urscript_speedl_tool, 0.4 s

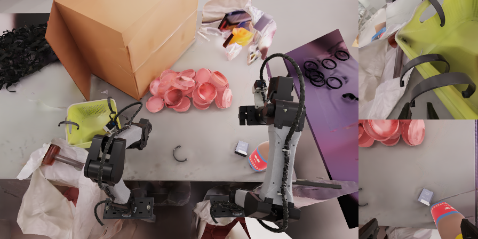R 252 655 374, -3 88 48, 100 1 4, 93. L -347 872 357, -92 38 9, 27 46 85, 19. Camera 974, -2 88 48, 100 2 0

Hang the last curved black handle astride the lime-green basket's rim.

speedl(in_tool([0.000, 0.000, 0.000, 0.00, 0.00, 0.00]), a=5) # right
rq_move(0) # right
speedl(in_tool([0.003, -0.037, -0.066, -0.08, -0.03, 0.15]), a=5) # left
rq_move(188) # left
